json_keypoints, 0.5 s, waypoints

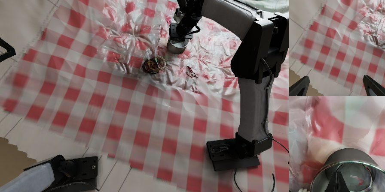R 519 -167 33, 22 12 -97, -5 -99 -14, 3. L 275 356 315, 49 -1 -87, 2 -100 2, 92. Camera 64 58 554, 33 -8 -94, -11 -99 4
{"right": {"points": [492.8, -181.9, 148.9, 519.5, -155.9, 34.3, 518.5, -178.4, 31.2]}, "left": {"points": [216.5, 356.2, 419.5, 275.9, 299.5, 315.5, 274.2, 411.5, 313.8]}}

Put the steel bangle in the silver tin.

{"right": {"points": [494.3, -183.0, 144.3, 522.5, -158.1, 29.9, 521.5, -177.9, 27.2]}, "left": {"points": [216.4, 356.2, 419.6, 275.8, 299.4, 315.7, 274.1, 411.4, 313.9]}}
